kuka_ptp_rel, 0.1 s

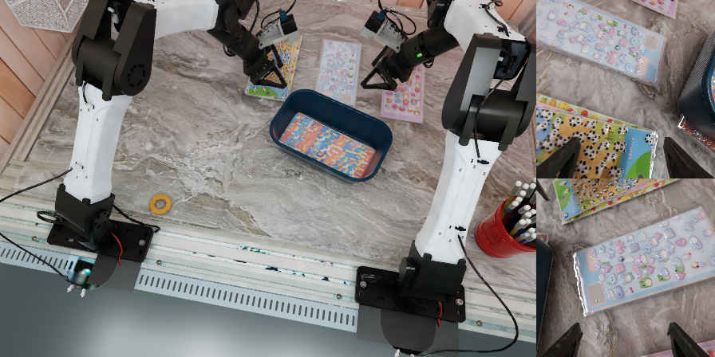R joints 1 134 112 -63 -38 -67, 467 -190 60, 5 61 -79, 94 -29 -17, 79. L joints -20 133 102 -38 42 41, 442 19 43, 1 -72 -69, -94 -25 24, 76. Camera -145 -60 725, 42 8 -91, 18 -98 0

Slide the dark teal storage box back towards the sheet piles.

R: PTP_REL {A1 0.80, A2 -1.77, A3 -1.98, A4 1.24, A5 1.93, A6 4.79}
R: GRIP(79.6)
L: PTP_REL {A1 0.65, A2 -2.63, A3 -3.27, A4 0.44, A5 -1.32, A6 -2.87}
L: GRIP(72.1)
